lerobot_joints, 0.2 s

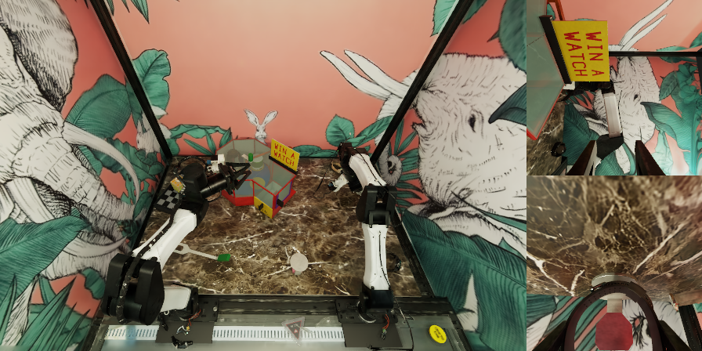R joints 0 145 135 -74 30 -104, 511 -389 69, 10 -50 -86, 98 20 0, 70. L joints -10 76 51 25 46 -90, 368 113 325, 55 -84 0, 0 0 100, 32. Camera -122 58 874, 65 0 -76, 1 -100 1
{"right_j1.pos": -0.4, "right_j2.pos": 144.5, "right_j3.pos": 134.5, "right_j4.pos": -73.6, "right_j5.pos": 29.8, "right_j6.pos": -103.8, "right_grip.pos": 76, "left_j1.pos": -10.5, "left_j2.pos": 76.4, "left_j3.pos": 51.4, "left_j4.pos": 25.3, "left_j5.pos": 45.5, "left_j6.pos": -90.3, "left_grip.pos": 35}

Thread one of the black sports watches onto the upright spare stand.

{"right_j1.pos": -1.8, "right_j2.pos": 145.7, "right_j3.pos": 136.4, "right_j4.pos": -73.7, "right_j5.pos": 29.5, "right_j6.pos": -105.3, "right_grip.pos": 65, "left_j1.pos": -10.5, "left_j2.pos": 76.4, "left_j3.pos": 51.4, "left_j4.pos": 25.3, "left_j5.pos": 45.5, "left_j6.pos": -90.3, "left_grip.pos": 36}
